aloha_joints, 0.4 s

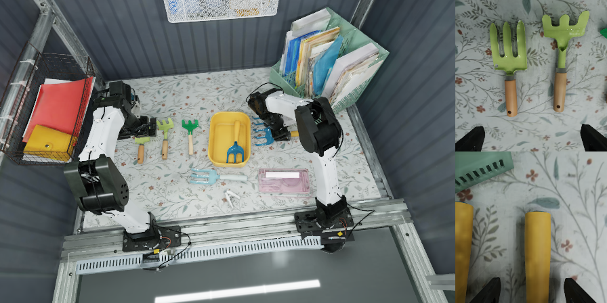R joints 23 126 90 -68 31 116, 361 -243 23, 1 -55 -84, -100 -2 0, 57. L joints 3 95 81 -63 0 3, 347 319 140, 23 0 -97, -1 -100 0, 90. Camera -163 38 922, 46 -3 -89, -10 -99 -2
[0.049, 1.654, 1.408, -1.101, -0.004, 0.057, 1.00, 0.403, 2.198, 1.576, -1.190, 0.540, 2.024, 0.64]

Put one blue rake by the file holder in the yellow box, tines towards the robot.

[0.049, 1.654, 1.408, -1.101, -0.004, 0.057, 1.00, 0.395, 2.200, 1.558, -1.171, 0.513, 2.016, 0.64]
